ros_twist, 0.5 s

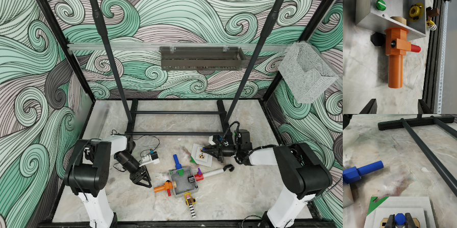R 342 -107 72, 25 89 -38, 96 -27 0, 9. L 192 166 57, -46 -64 -62, -68 -20 70, 45. Camera -52 74 844, 63 -1 -78, -1 -100 1

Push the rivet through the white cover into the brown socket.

right_twist: {linear: {x: 0.001, y: -0.001, z: -0.013}, angular: {x: 0.00, y: 0.00, z: 0.00}}
right_gripper: {position: 0.000}
left_twist: {linear: {x: 0.000, y: 0.000, z: 0.000}, angular: {x: 0.00, y: 0.00, z: 0.00}}
left_gripper: {position: 0.045}
